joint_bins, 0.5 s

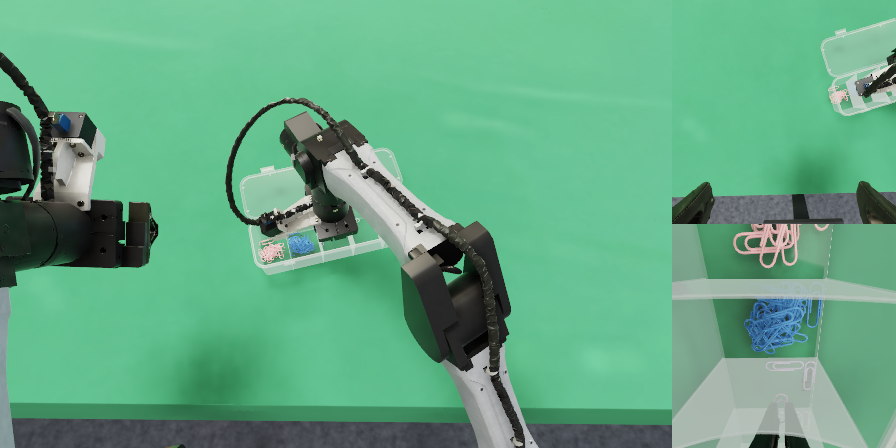R joints 33 138 122 -73 0 -73, 398 25 37, 1 1 -100, 96 27 2, 7. L joints 12 76 98 -84 6 12, 272 269 301, 46 -1 -89, -2 -100 0, 93. Camera 49 13 779, 44 0 -90, 1 -100 0

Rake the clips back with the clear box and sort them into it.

128 131 133 124 127 128 6 128 128 128 128 128 128 255
